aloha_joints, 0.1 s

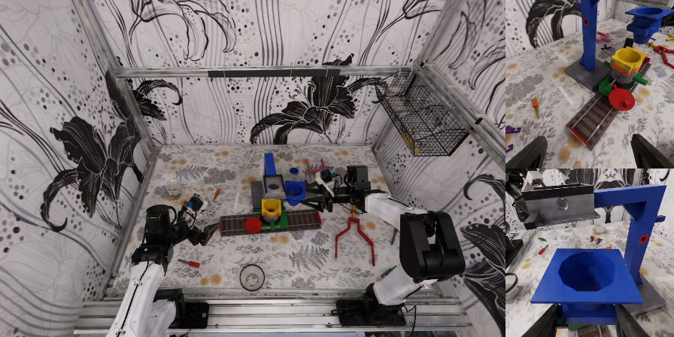R joints 4 94 52 -4 -72 -41, 335 -125 186, 14 97 -22, 98 -16 -8, 54. L joints 4 47 26 -14 44 23, 255 205 184, 63 -65 -42, -71 -70 0, 81. Camera -129 58 897, 64 0 -77, -1 -100 -1
[0.067, 0.815, 0.454, -0.244, 0.772, 0.408, 0.89, 0.070, 1.638, 0.905, -0.076, -1.264, -0.714, 0.59]

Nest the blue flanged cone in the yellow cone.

[0.067, 0.815, 0.454, -0.244, 0.772, 0.408, 0.90, 0.159, 1.655, 0.886, 0.046, -1.307, -0.679, 0.15]
